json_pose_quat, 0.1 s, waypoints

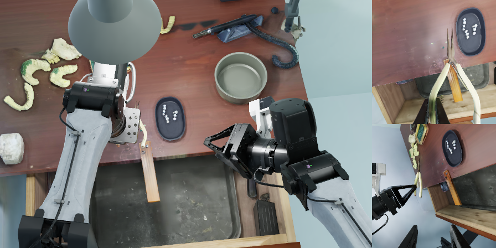R 338 -53 180, 40 71 -57, -32 -48 -82, 43. L 410 134 134, 18 -4 -98, -22 -98 0, 10. Camera 3 42 1119, 38 -4 -92, -11 -99 0
{"right": {"position": [0.338, -0.053, 0.180], "rotation": [0.449, -0.853, 0.243, -0.106], "gripper": 0.043}, "left": {"position": [0.410, 0.134, 0.134], "rotation": [0.010, 0.990, -0.111, 0.091], "gripper": 0.010}}

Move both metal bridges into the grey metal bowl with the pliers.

{"right": {"position": [0.360, -0.006, 0.170], "rotation": [0.494, -0.828, 0.245, -0.100], "gripper": 0.042}, "left": {"position": [0.408, 0.138, 0.146], "rotation": [0.001, 0.990, -0.103, 0.101], "gripper": 0.000}}
